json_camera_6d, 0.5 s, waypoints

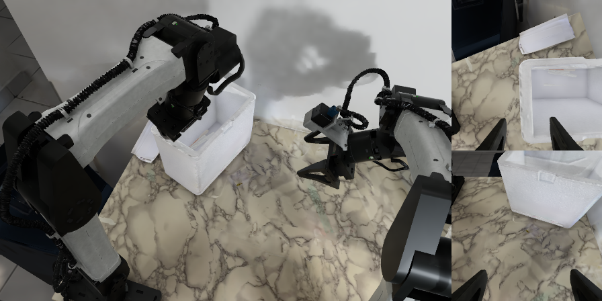R 166 10 705, -78 15 61, 29 -77 57, 86. L -105 -48 689, -29 34 90, 62 -65 44, 46. Camera 759, 0 -59 -81
{"right": {"position": [0.166, 0.010, 0.705], "rotation": [-0.557, -0.617, -0.556, 0.289, -0.772, 0.566], "gripper": 0.086}, "left": {"position": [-0.105, -0.048, 0.689], "rotation": [-0.733, -0.680, 0.022, 0.617, -0.651, 0.441], "gripper": 0.046}}

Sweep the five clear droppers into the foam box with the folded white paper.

{"done": true}
